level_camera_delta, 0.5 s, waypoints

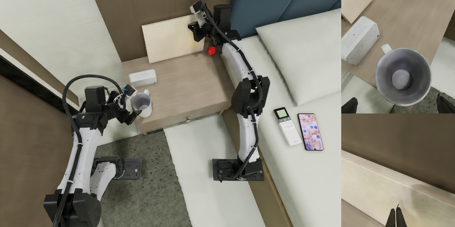R 92 682 660, -63 44 64, 72 1 70, 0. L -162 729 291, 50 70 51, 70 3 -71, 92. Camera 881, 0 95 33, 100 0 0

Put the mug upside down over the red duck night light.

R500499500500500501500 L531546520495500500501
